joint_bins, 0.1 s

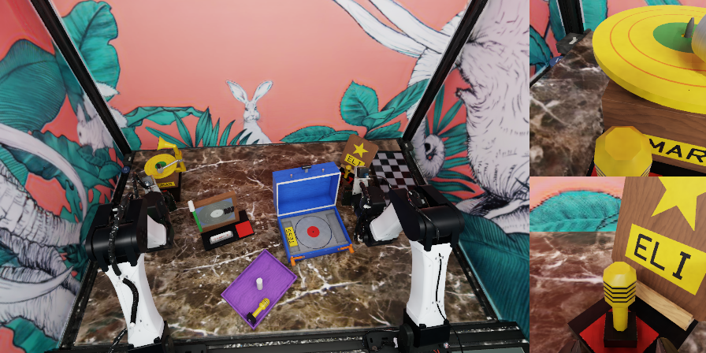R joints 6 125 43 70 4 2, 500 -272 54, 98 0 -21, 0 -100 0, 41. L joints 8 125 48 59 -12 -4, 503 405 41, 90 32 -30, 34 -94 0, 11. Camera -86 54 827, 63 -3 -78, -6 -100 -1

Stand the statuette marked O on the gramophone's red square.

128 128 128 128 128 128 112 128 128 127 128 128 128 111
